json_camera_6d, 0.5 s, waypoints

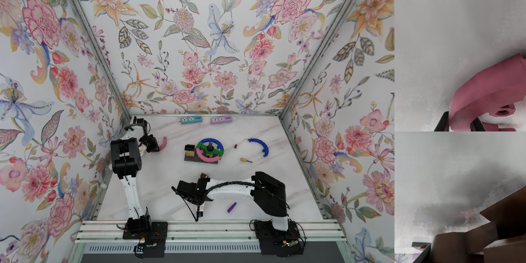R 9 294 859, -1 16 99, -100 1 -1, 54. L -253 109 1039, 31 48 82, -43 -70 57, 19. Camera 892, 0 -63 -77
{"right": {"position": [0.009, 0.294, 0.859], "rotation": [0.014, 0.987, -0.158, -1.000, 0.013, -0.008], "gripper": 0.054}, "left": {"position": [-0.253, 0.109, 1.039], "rotation": [-0.850, 0.527, 0.014, -0.426, -0.702, 0.571], "gripper": 0.019}}

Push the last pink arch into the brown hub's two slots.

{"right": {"position": [-0.028, 0.302, 0.840], "rotation": [0.062, 0.986, -0.158, -0.997, 0.055, -0.051], "gripper": 0.013}, "left": {"position": [-0.253, 0.109, 1.039], "rotation": [-0.850, 0.527, 0.014, -0.426, -0.703, 0.570], "gripper": 0.000}}
